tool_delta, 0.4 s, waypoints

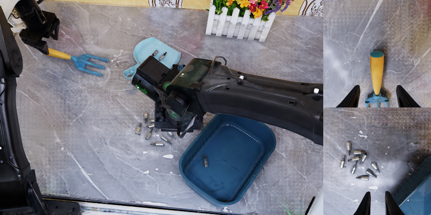R 30 618 341, -3 96 29, 100 4 -1, 21. L -349 667 645, 4 99 10, 32 -11 94, 55. Camera 726, -1 85 53, 100 1 0

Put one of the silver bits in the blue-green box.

R539453532499499498501 L500500500500500500501
